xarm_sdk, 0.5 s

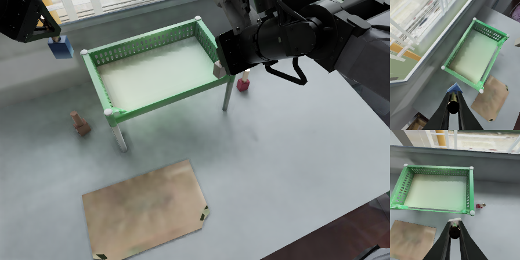R 403 -101 258, 60 32 -73, 46 -89 -1, 15. L 424 203 306, 46 -36 -81, -60 -80 1, 14. Camera 21 -6 629, 50 -6 -86, -7 -100 3
right.set_servo_cartesian([403.0, -101.5, 258.1, -179.2, -43.0, 26.8])
right.set_gripper_position(137)
left.set_servo_cartesian([424.3, 203.0, 305.9, 179.4, -35.8, -36.5])
left.set_gripper_position(130)

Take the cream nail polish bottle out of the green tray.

right.set_servo_cartesian([381.6, -147.4, 211.5, -179.4, -42.5, 22.2])
right.set_gripper_position(0)
left.set_servo_cartesian([424.3, 202.8, 306.1, 179.3, -35.8, -36.5])
left.set_gripper_position(0)
